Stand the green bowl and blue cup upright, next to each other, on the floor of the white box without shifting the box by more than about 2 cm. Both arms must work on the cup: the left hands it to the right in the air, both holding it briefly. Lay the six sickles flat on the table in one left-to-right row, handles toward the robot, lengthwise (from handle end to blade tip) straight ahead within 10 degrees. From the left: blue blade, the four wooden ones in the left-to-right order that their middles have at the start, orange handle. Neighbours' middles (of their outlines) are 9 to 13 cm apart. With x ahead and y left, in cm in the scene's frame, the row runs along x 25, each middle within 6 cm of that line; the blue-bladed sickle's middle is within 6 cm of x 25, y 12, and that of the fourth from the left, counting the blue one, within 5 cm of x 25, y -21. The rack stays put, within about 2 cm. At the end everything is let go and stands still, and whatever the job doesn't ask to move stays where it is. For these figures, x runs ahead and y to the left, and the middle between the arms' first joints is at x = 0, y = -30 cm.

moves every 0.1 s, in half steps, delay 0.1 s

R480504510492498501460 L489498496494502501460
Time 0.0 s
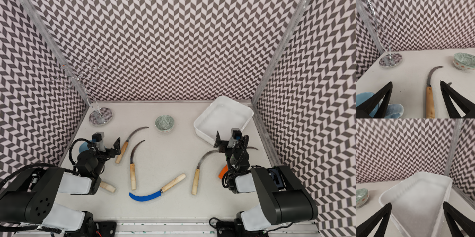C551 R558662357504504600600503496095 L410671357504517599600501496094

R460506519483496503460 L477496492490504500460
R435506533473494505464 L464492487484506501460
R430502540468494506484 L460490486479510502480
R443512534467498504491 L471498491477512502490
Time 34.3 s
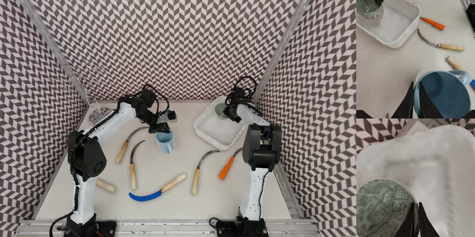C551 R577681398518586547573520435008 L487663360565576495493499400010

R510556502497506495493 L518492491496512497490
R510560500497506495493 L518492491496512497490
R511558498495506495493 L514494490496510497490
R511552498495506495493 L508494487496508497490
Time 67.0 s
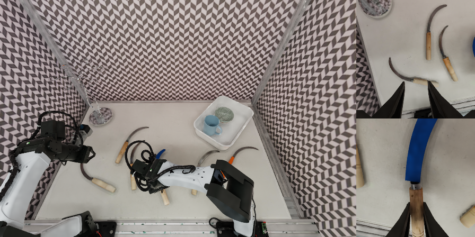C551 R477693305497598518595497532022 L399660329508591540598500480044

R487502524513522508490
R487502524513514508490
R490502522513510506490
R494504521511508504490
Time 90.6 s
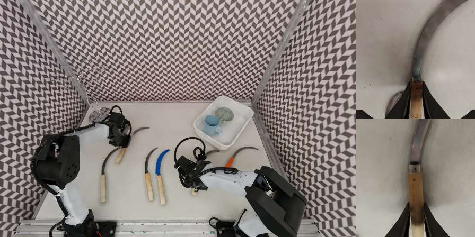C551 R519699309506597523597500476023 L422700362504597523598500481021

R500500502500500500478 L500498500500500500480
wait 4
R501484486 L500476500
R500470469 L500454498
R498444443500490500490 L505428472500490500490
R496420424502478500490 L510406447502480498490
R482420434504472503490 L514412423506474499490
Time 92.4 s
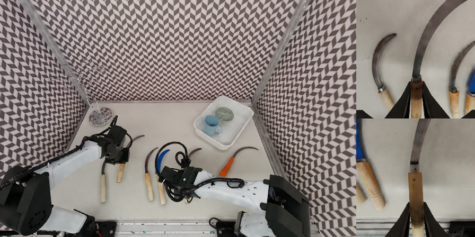C551 R504685298502597523599496510023 L429688330498598522600500509021

R417506519501462508490 L502508421504468503490
R424518514500464510490 L498520433503470505490
R433524510500468510490 L494526444503472505490
R437516509500474512490 L495522460506476503490
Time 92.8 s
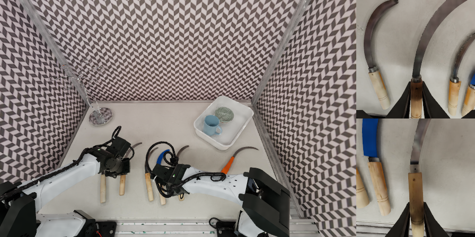C551 R497691301501598522597494524023 L430691317494598520598502520021

R446512506501480514490 L495518483510482502490
R455508504501486514490 L496516499510488502490
R461508503501490514490 L497516506510492502490
R470512498500492510490 L497514507510496502490
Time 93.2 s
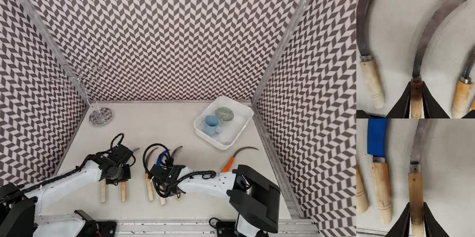C551 R493694303497597523595496530023 L430695314493598520596501527021

R476510496499494508490 L495514503507498503490
R481510494499494508490 L495516503505498505490
R481510494499494508490 L495516503505498505490
R483512493499494508490 L495518503503500505490
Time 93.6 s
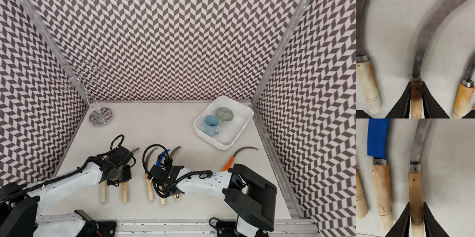C551 R492696303496597523595496530023 L431697314493597521596501528021

R481512492499496508490 L493516503
R481506494499496508490 L495510505
R481500494499496508490 L493506503506500503490
R481496494499496508490 L493502503506500503490
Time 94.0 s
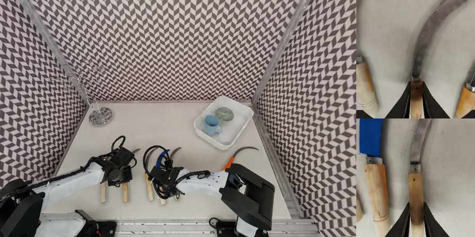C551 R492698303496597523595496530023 L431699315493597521596501529021

R483494493499496508490 L492502501
R483494493499496508490 L493498503
R483494493499496508490 L493498503
R485494493499496506490 L493498503
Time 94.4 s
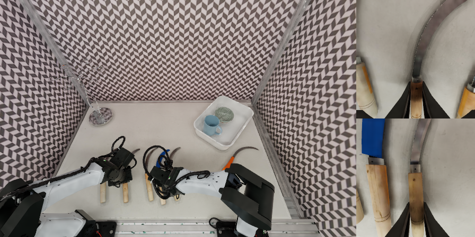C551 R491698303495597522595498531023 L430699315492597522596501529021

R491494496 L496498501
R494496499 L498496502
R496496501 L500496502
R498496502
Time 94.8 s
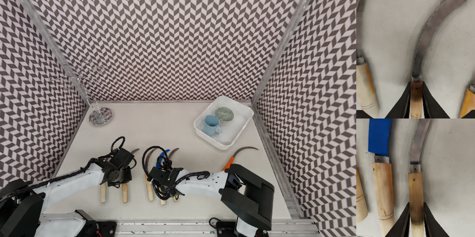C551 R490698302493597522595499532023 L429699315491597523596502529021

R500496500
R500496500
R500496500
R500496500
R500496500
R500496500
R500496502
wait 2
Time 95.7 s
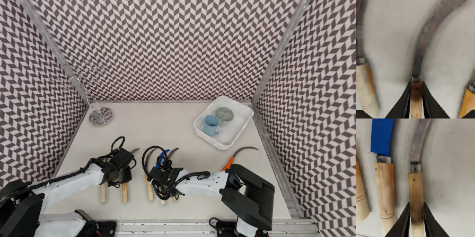C551 R490698302493597522595500532023 L430699315491597523596502529021

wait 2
R500498500500500500517 L502498500500500500518
R500498500500500500517 L502498500500500500518
R502494500500500500515 L500494500500500500516
R502494500 L500492500
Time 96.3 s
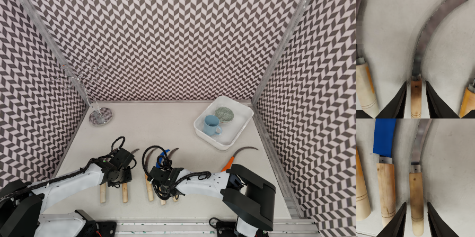C551 R490697302492597522595501532038 L430699315492597524596501528037

R508468501500506498500 L500476500
R514440503500510498500 L500462500
R536432515502520498500 L511450498
R559440523504530499500 L518448491
